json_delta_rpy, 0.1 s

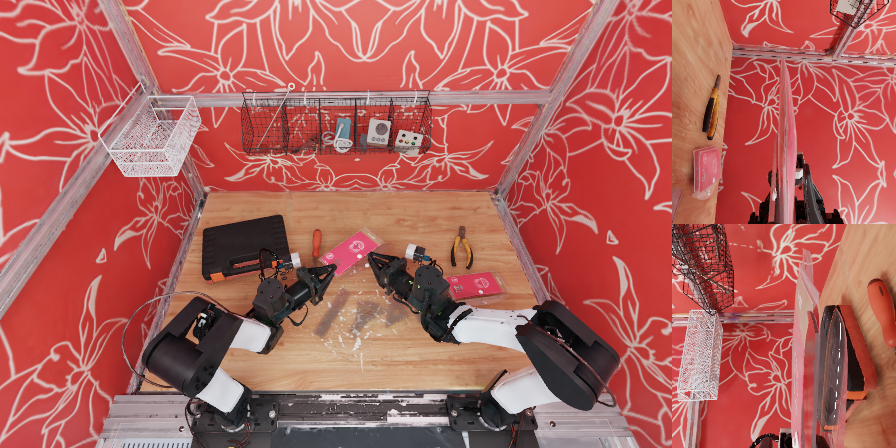R 326 -36 178, 77 63 -11, -7 -8 -99, 19. L 301 73 164, 64 -77 1, 4 5 100, 9. Camera -133 58 875, 64 0 -77, 0 -100 -1

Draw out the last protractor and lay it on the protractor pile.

{"right": {"grip": 0.19}, "left": {"position": {"x": 0.4, "y": 0.0, "z": 0.2}, "grip": 0.06}}
